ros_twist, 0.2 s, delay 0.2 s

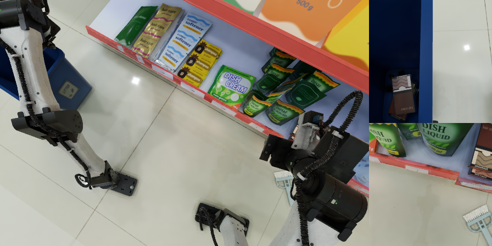R 273 -270 307, 46 1 -89, 3 -100 1, 94. L 360 529 289, 11 61 -79, 97 -23 -4, 7. Camera 125 -35 861, 22 7 -97, 33 -95 0

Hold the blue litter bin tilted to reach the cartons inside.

right_twist: {linear: {x: 0.000, y: 0.000, z: 0.000}, angular: {x: 0.00, y: 0.00, z: 0.00}}
right_gripper: {position: 0.094}
left_twist: {linear: {x: -0.004, y: -0.002, z: -0.003}, angular: {x: 0.00, y: 0.00, z: 0.00}}
left_gripper: {position: 0.000}
